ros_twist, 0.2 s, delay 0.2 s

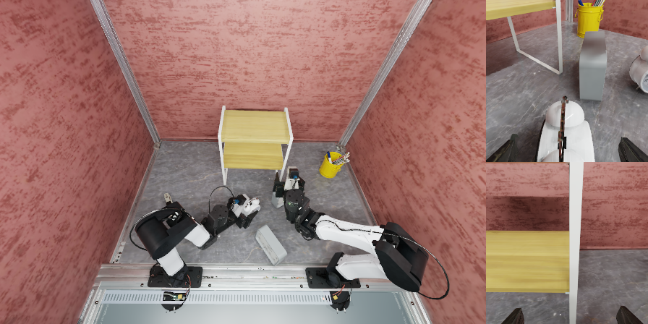R 338 -129 218, 100 0 -9, 0 -100 1, 69. L 260 21 92, 62 -75 -23, -77 -64 1, 79. Camera -138 66 881, 64 -2 -77, 0 -100 2

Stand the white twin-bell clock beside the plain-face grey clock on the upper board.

right_twist: {linear: {x: 0.000, y: 0.000, z: 0.000}, angular: {x: 0.00, y: 0.00, z: 0.00}}
right_gripper: {position: 0.069}
left_twist: {linear: {x: -0.002, y: 0.002, z: -0.031}, angular: {x: 0.03, y: 0.04, z: -0.01}}
left_gripper: {position: 0.080}
